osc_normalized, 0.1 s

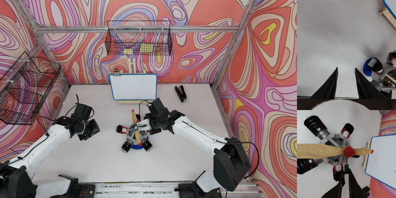R 290 -42 168, 35 48 -80, 83 23 51, 9. L 271 231 127, 36 -10 -93, 45 -85 27, 37. Camera -124 -58 881, 64 0 -77, -1 -100 0

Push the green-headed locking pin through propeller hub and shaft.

[-0.002, 0.006, 0.000, 0.000, 0.000, 0.000, 1.00, 0.000, 0.000, 0.000, 0.000, 0.000, 0.000, 0.15]
